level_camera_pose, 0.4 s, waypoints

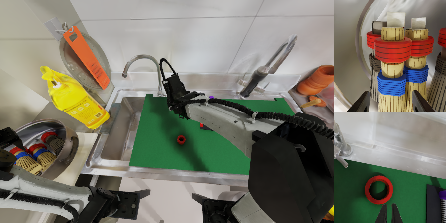R 52 432 378, 12 65 75, 97 -23 4, 6. L -608 416 99, -14 96 -22, 52 27 81, 51. Camera 556, -3 83 56, 100 3 0
R513608344512565575597477504006 L348604275486596478552527581051

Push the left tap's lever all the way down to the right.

R532591324495580560599496513006 L355588276461591515546505589051
